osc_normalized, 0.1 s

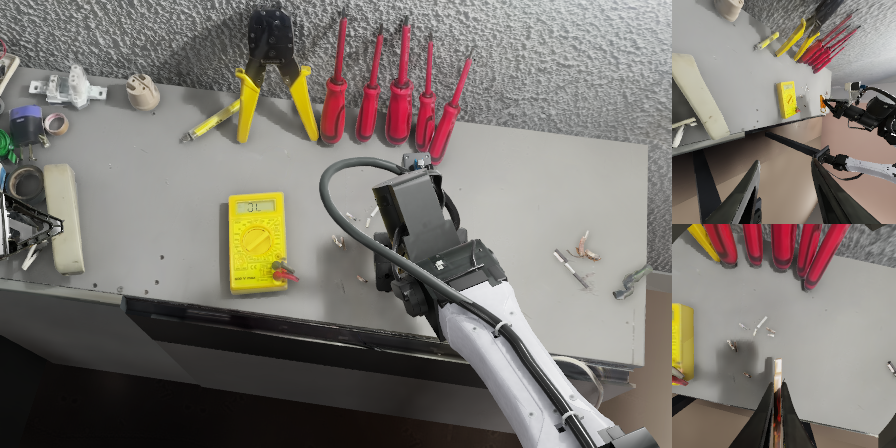R 383 -87 80, 41 11 -90, 25 -97 0, 7. L 292 304 194, 37 -65 -67, 6 -70 71, 50. Camera 76 -56 1023, 32 6 -94, 19 -98 0

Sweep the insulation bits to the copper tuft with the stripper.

[-0.003, 0.093, -0.017, 0.003, -0.009, 0.000, 1.00, 0.000, 0.000, 0.000, 0.000, 0.000, 0.000, -0.09]
